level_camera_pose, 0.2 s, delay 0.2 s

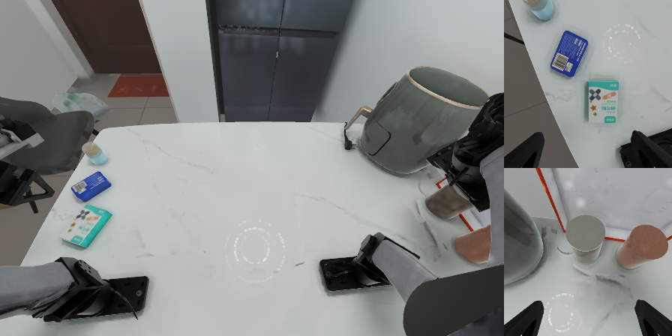R 498 357 244, 68 71 17, 25 -1 -97, 91. L -460 389 225, 9 95 28, 96 -1 -27, 86. Camera 568, 3 80 60, 100 -4 0
R625589311568571517525499403091 L385597306509595528596499473086

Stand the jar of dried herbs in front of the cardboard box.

R624589311568571517525498403092 L385597306509595528596499473087
